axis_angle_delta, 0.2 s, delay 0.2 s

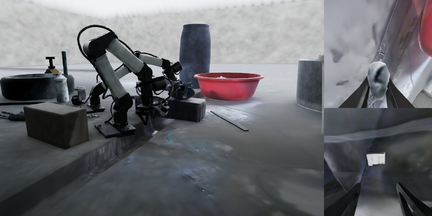R 160 -213 82, 13 8 -99, -86 -49 -15, 74. L 600 153 132, 45 -15 -88, 75 -49 46, 30. Camera -331 -1163 394, 50 84 -23, 86 -51 -1

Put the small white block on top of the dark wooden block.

right position: 1.7 -0.4 -0.8; rotation: -0.58 -0.34 0.73 17.3; gripper: 7.5
left position: 0.4 0.1 0.4; rotation: -0.11 -0.99 -0.11 1.2; gripper: 0.0
